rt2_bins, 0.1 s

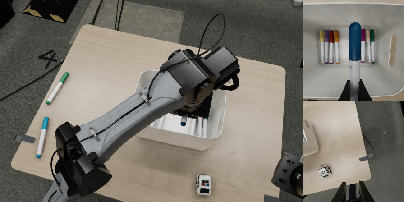R 255 -289 234, 36 -8 -93, -20 -98 1, 22. L 373 -43 185, 25 0 -97, 4 -100 1, 13. Camera 61 -35 807, 44 12 -89, 27 -96 0

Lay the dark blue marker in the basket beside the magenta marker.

0 128 128 128 128 128 128 196 130 126 120 127 127 128 255
